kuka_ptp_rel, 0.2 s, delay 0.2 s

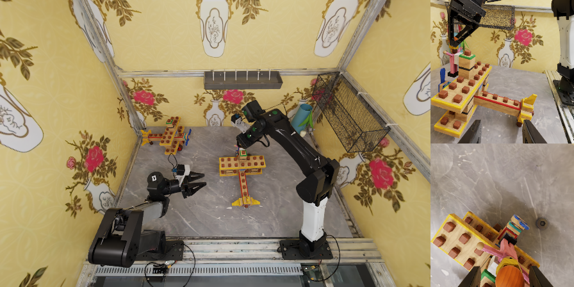R joints 30 114 123 -73 -4 -9, 397 -61 252, 34 28 -90, 65 -76 1, 42. L joints -6 72 13 64 72 -8, 227 122 213, 22 -97 2, -97 -22 7, 37. Camera -141 58 882, 65 1 -76, 0 -100 -2

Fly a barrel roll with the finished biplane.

R: PTP_REL {A1 0.17, A2 -0.15, A3 1.69, A4 -1.31, A5 0.10, A6 -0.29}
R: GRIP(42.5)
L: GRIP(36.4)
